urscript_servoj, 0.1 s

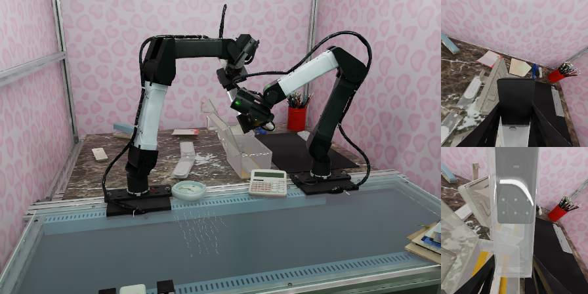R joints 72 72 40 -30 63 38, 216 -112 163, 91 -6 -41, 9 -94 33, 54. L joints -63 106 105 -46 -47 -59, 319 -61 297, 86 -9 -51, 8 -95 31, 45. Camera -1050 275 520, 92 -20 -32, -21 -98 0
servoj([1.2636, 1.2504, 0.6898, -0.5298, 1.0909, 0.6607]) # right
rq_move(104) # right
servoj([-1.1073, 1.8439, 1.8258, -0.8066, -0.8122, -1.0339]) # left
rq_move(130) # left

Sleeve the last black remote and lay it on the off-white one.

servoj([1.2644, 1.2461, 0.6876, -0.5223, 1.1056, 0.6589]) # right
rq_move(218) # right
servoj([-1.1183, 1.8289, 1.7988, -0.8019, -0.8181, -1.0443]) # left
rq_move(87) # left
